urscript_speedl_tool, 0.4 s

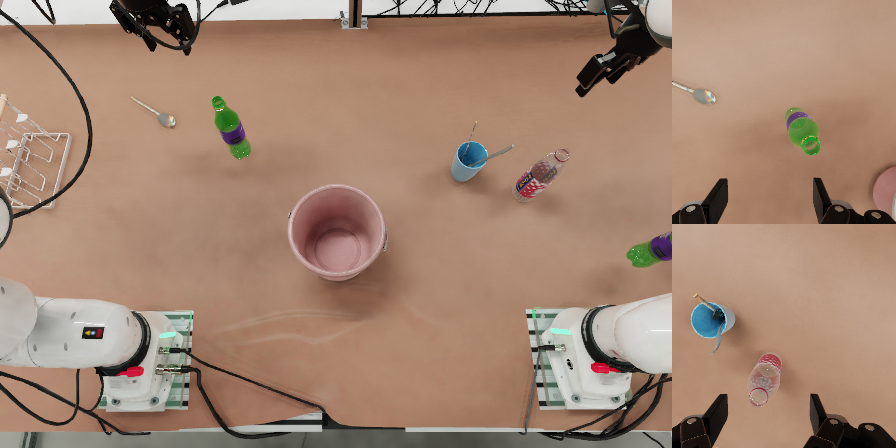R 497 668 507, -2 100 -2, 91 3 42, 71. L -343 651 592, 4 100 -7, 98 -5 -20, 72. Camera 1027, -1 95 32, 100 2 0

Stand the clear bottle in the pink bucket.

speedl(in_tool([-0.101, -0.055, 0.127, 0.00, 0.21, -0.27]), a=5) # right
rq_move(71) # right
speedl(in_tool([0.009, 0.117, 0.147, 0.05, 0.07, 0.25]), a=5) # left
rq_move(71) # left
